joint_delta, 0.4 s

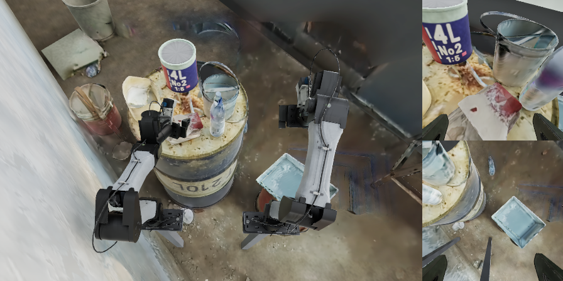R joints -12 76 99 -85 -7 -11, 271 -257 1183, 48 2 -88, 2 -100 -1, 92. L joints -3 66 33 6 19 4, 356 147 1043, 82 -37 -43, -37 -93 9, 92. Camera -181 -3 1861, 47 2 -88, 3 -100 0

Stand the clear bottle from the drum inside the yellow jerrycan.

L356568325900422438500
